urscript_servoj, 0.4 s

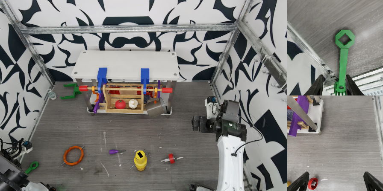R joints -20 63 62 -54 -17 -13, 282 -348 221, 62 9 -78, 2 -99 -10, 92. L joints 57 82 53 -56 2 92, 136 512 69, 4 5 -100, -55 -83 -7, 38. Camera -110 -83 889, 63 0 -77, -1 -100 -1
servoj([-0.3471, 1.0939, 1.0882, -0.9454, -0.3021, -0.2222]) # right
rq_move(2) # right
servoj([0.9922, 1.4383, 0.9284, -0.9758, 0.0347, 1.6056]) # left
rq_move(152) # left

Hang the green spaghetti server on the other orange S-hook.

servoj([-0.3114, 1.0789, 1.1277, -1.0197, -0.1380, -0.1997]) # right
rq_move(0) # right
servoj([0.9951, 1.4468, 0.9177, -1.0078, 0.0350, 1.6100]) # left
rq_move(151) # left
